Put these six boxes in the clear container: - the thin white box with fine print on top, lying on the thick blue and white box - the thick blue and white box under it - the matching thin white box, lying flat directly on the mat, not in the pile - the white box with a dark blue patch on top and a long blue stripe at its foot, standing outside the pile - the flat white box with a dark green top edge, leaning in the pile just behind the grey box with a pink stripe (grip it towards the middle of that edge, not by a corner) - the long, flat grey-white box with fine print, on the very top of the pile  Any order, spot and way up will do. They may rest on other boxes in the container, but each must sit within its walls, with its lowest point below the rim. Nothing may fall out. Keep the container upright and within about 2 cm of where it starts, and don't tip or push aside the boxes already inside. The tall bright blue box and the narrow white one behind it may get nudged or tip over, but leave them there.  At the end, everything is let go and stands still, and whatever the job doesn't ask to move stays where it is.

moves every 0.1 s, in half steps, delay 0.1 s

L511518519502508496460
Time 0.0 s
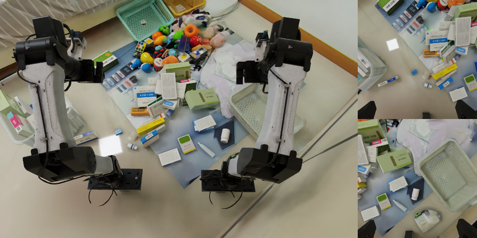C562 R563634358501589546600499499095 L426637357503586551600497498095

L521536538503518492460
L538574559501530484460
L550598578500540480466
L558620587498546476475
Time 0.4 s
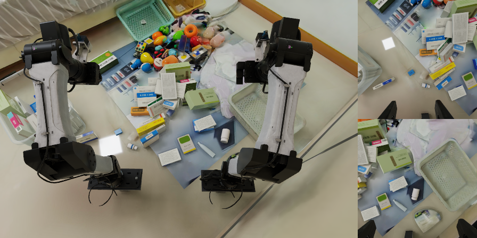C562 R563634358501589546600499499095 L429648362513588546599491490030

L561624591498548476492
L562624587498548474500
L564622585498548474500
L564624581496548472500
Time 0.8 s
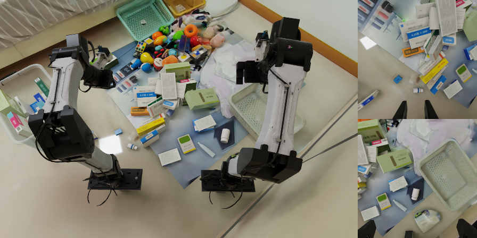C562 R563634358501589546600499499095 L436671372532589532593477471022

L564626575494548471500
L565628567492548469500
L565624563492548467500
L565616569494546467500
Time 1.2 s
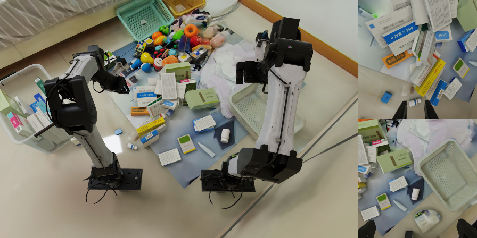C562 R563634358501589546600499499095 L444695381549586513581461457022

L567612567494544467500
L567612573500530476500
L564614575505516482500
L559588541503508488500
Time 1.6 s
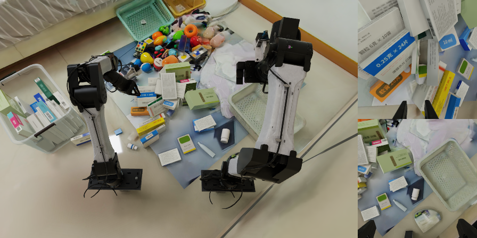C562 R563634358501589546600499499095 L451716392558581501569451446022

L551564512499506490500
L534528501497502492500
L522510498497500492500
L512508495495498492500
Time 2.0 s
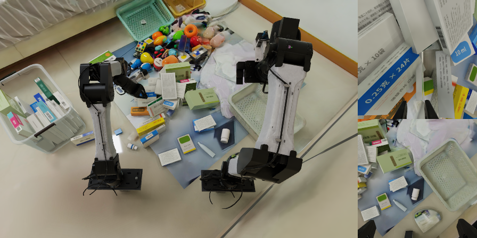C562 R563634358501589546600499499095 L456724394558581500567452443022

L513506493495498492500
L513506493495498492500
L513506491495498492500
L511508491494500494500
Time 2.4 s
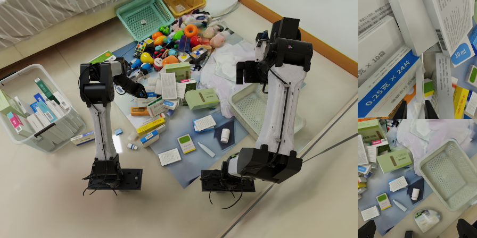C562 R563634358501589546600499499095 L457724395560580500567451444022

L507506490494500496500
L505504492
L502500494
L500498496
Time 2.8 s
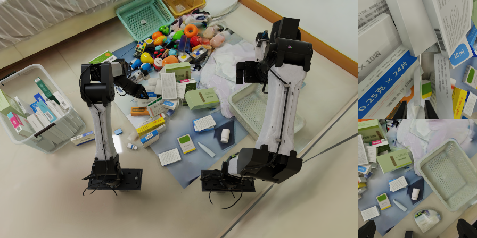C562 R563634358501589546600499499095 L458725394561579499566449445022

hold
hold
hold
hold
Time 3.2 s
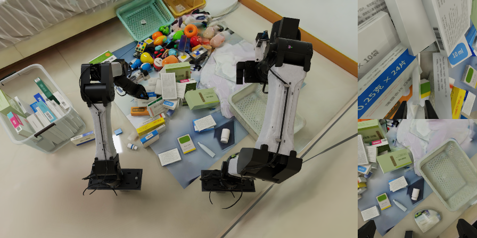C562 R563634358501589546600499499095 L458724393561579498566448445022

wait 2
L504508506
L509516509504498500500
L514524507
L514528507
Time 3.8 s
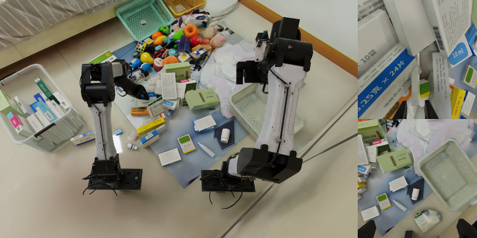C562 R563634358501589546600499499095 L459726394561579499566448445022

L514530503
L514532501
L514532501
L516530505
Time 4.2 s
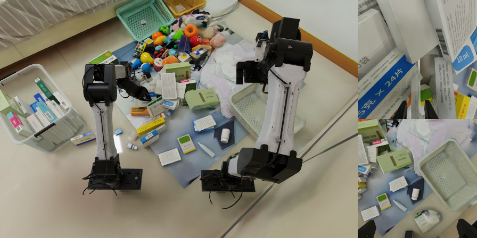C562 R563634358501589546600499499095 L461729393561579499566448445022

L518526503
L520522498500500500500
L514514497
L508510501
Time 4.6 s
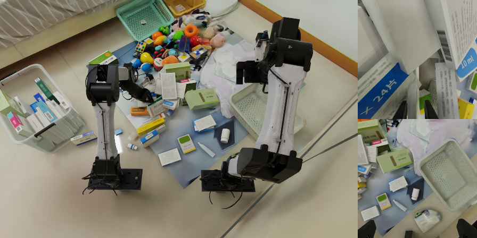C562 R563634358501589546600499499095 L464732393561579498565448445022

L502508502
L500508502
L500508502
L500508502
L500508502
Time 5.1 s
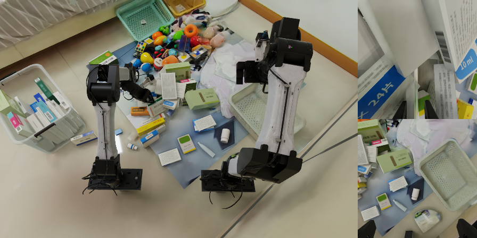C562 R563634358501589546600499499095 L464732393561579498565448445022

L500506500
L500504498
hold
hold
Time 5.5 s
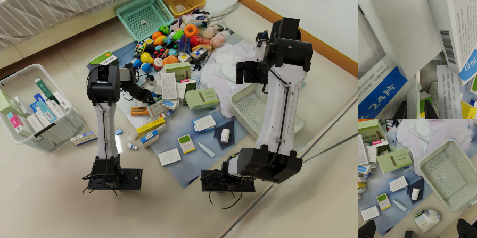C562 R563634358501589546600499499095 L464733393561579498566448446022

hold
hold
L500498500500500500477
L500498500500500500477
L500498500500500500491
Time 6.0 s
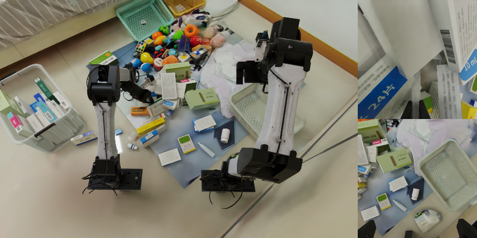C562 R563634358501589546600499499095 L465733393561579498566448446008

L500498500500500500492
L500498502500500500492
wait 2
L490492495
L481488489502502500492
L473480484
L472474478
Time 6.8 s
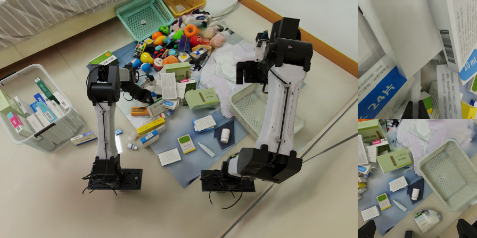C562 R563634358501589546600499499095 L464733392562578499565447445008

L464464475496504504492
L460458477494502504492
L452428478490504505493
L449400488490504505493
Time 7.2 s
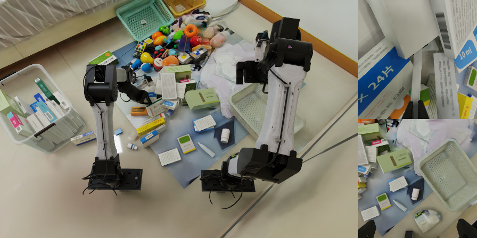C562 R563634358501589546600499499095 L461731388563577495564444448007

L431360515496500506493
L413334533503496508493
L371344536513476517493
L342366526520460526493
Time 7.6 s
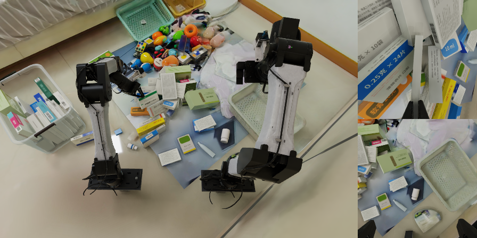C562 R563634358501589546600499499095 L449713395562579499568446450007

L328388497514450529493
L327400485510446529493
L329406483508446529493
L331408481508446529493
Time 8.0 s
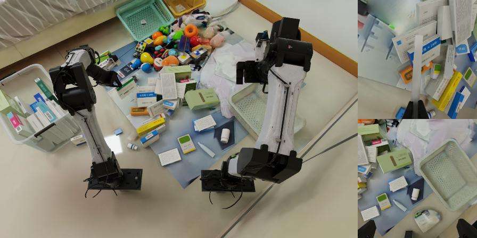C562 R563634358501589546600499499095 L423698396550584521585458467007

L331406479508446529493
L329398483510444529493
L327388487512444531493
L327384487512442531493
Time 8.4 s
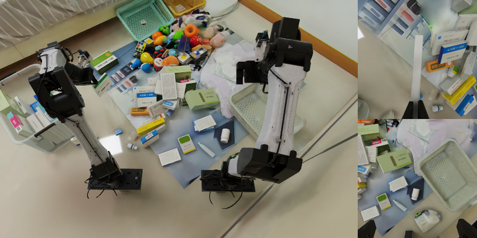C562 R563634358501589546600499499095 L398688393533588534594467493007

L325388485512442531493
L323396482512442531493
L315420482512440531493
L307446483510440529493
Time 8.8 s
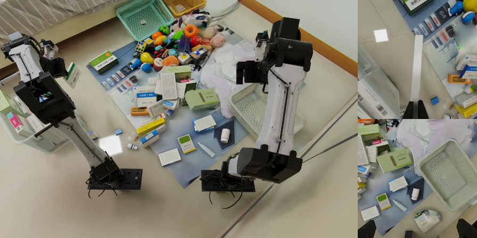C562 R563634358501589546600499499095 L372671394508587549597481518007

L294484488512436531493
L284500494517434535494
L288520490519432538494
L288524492523432540494
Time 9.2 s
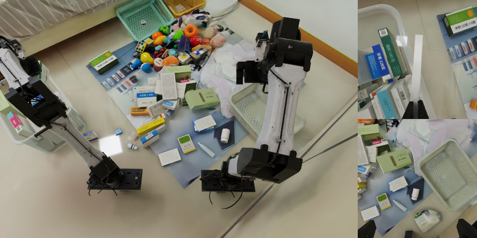C562 R563634358501589546600499499095 L344675392484584551588489546007

L308542487518446533494
L327564481510458525494
L369564476503474516494
L406552475499484512494
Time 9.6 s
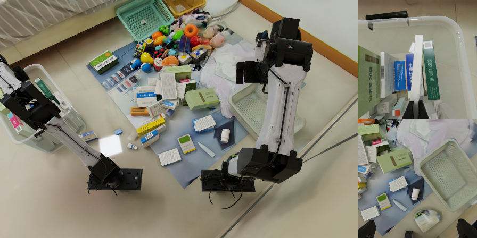C562 R563634358501589546600499499095 L320689390467581548577493563007

L443512484501492512494
L458478497505494514494
L466464503505496516494
L467464506505496516494
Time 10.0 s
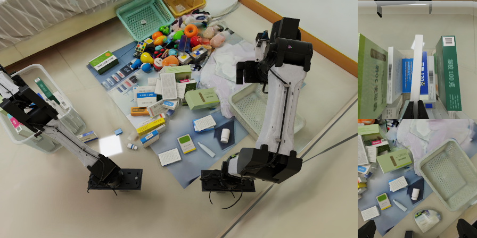C562 R563634358501589546600499499095 L317694388467582546575493565007

L470470504505496516494
L472476502503496514494
L474478500503496512494
L480482498501498510494
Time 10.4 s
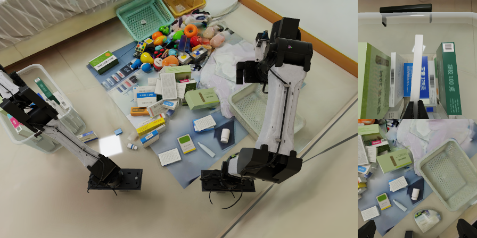C562 R563634358501589546600499499095 L315692389464580548575495566006

L486488499502498506494
L492496497
L496498496
L498500496
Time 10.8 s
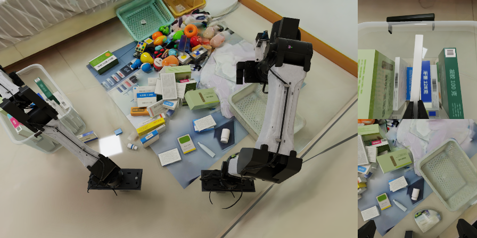C562 R563634358501589546600499499095 L313691389461579548575496566006

hold
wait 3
L493516508500502502494
L483530515502500504494
L479562518
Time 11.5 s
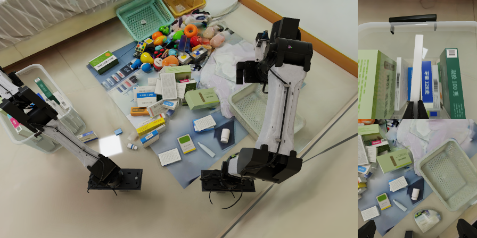C562 R563634358501589546600499499095 L312691389460578548575497566006

L476592520
L487616513496500496494
L495628508493500489494
L502620502493500489494
